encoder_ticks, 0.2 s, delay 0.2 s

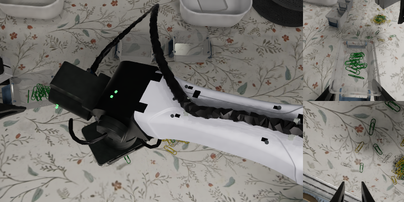R joints 64 108 83 -59 -3 35, 158 35 72, 0 11 -99, 49 -87 -10, 25. L joints 12 86 41 -42 55 85, 252 219 76, 21 -79 -58, -97 -26 1, 56. Camera 3 3 704, 36 -5 -93, -1 -100 5
2780,3282,2993,1379,2017,2442,25,2184,3024,2520,1567,2669,3015,56

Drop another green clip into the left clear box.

2781,3313,2916,1446,2046,2465,26,2184,3024,2520,1567,2669,3015,14
